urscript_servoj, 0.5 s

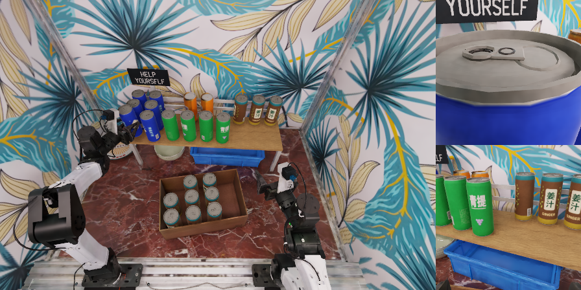R joints 2 29 27 3 -16 0, 274 -247 299, 95 32 0, 32 -95 0, 85. L joints 10 98 63 35 38 -1, 510 288 287, 88 -47 -1, -47 -88 1, 56. Camera -98 -59 896, 63 -2 -78, 0 -100 2
servoj([0.0342, 0.5148, 0.4689, 0.0604, -0.2879, -0.0014]) # right
rq_move(23) # right
servoj([0.1778, 1.7040, 1.0955, 0.6135, 0.6655, -0.0089]) # left
rq_move(102) # left

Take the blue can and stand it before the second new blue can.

servoj([0.0336, 0.5154, 0.4688, 0.0604, -0.2879, -0.0036]) # right
rq_move(22) # right
servoj([0.1684, 1.7649, 1.0544, 0.7070, 0.6499, -0.0105]) # left
rq_move(136) # left
